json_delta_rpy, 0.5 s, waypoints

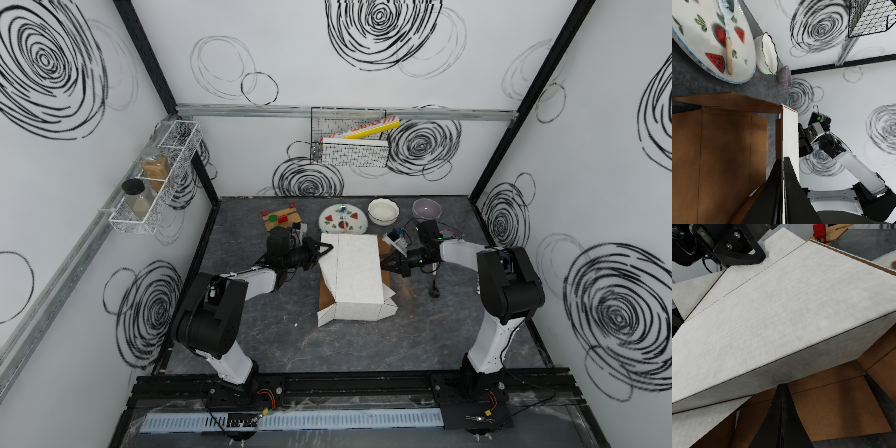R 338 -92 98, 1 89 -45, 87 -23 -44, 0. L 370 80 156, 47 -84 -27, 0 -31 95, 3. Camera -138 82 884, 64 -3 -77, -2 -100 2

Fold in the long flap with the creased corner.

{"right": {"position": {"x": 9.1, "y": -90.3, "z": 56.7}, "rotation": {"roll": -0.4, "pitch": -4.9, "yaw": -0.1}}, "left": {"position": {"x": -1.3, "y": -0.8, "z": -1.0}, "rotation": {"roll": -0.2, "pitch": 0.3, "yaw": -0.5}, "grip": 0.00}}
